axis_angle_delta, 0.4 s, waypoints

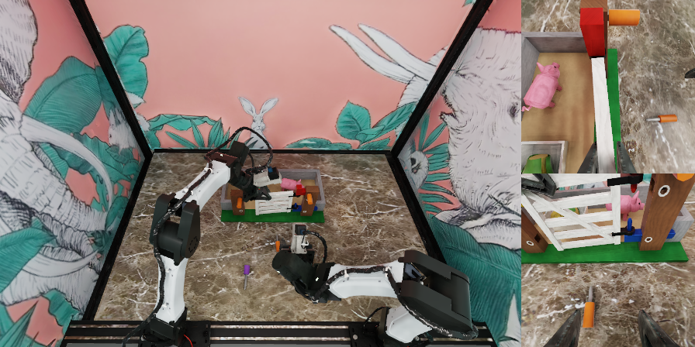R 259 -43 86, 87 8 -48, 4 -99 -10, 54. L 403 33 143, -2 -72 -69, -100 0 2, 17. Camera -106 61 884, 64 0 -77, 1 -100 1

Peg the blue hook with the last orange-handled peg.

right position: -2.1 2.2 -3.1; rotation: -1.00 -0.02 0.06 3.8; gripper: 5.5
left position: 1.3 0.6 0.3; rotation: -0.27 -0.90 -0.34 1.0; gripper: 1.6
